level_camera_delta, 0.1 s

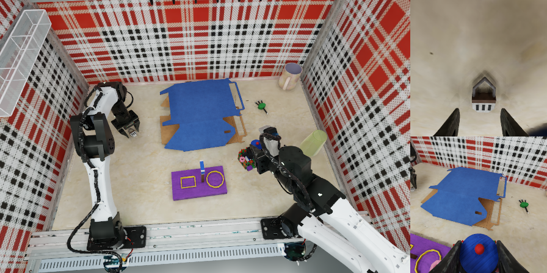R 173 640 352, -36 40 84, 91 -4 41, 41. L -332 849 531, 12 98 -16, 76 1 65, 49. Camera 874, 0 86 52, 100 0 0

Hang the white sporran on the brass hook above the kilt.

R500500500500500500485 L501508504503497499501
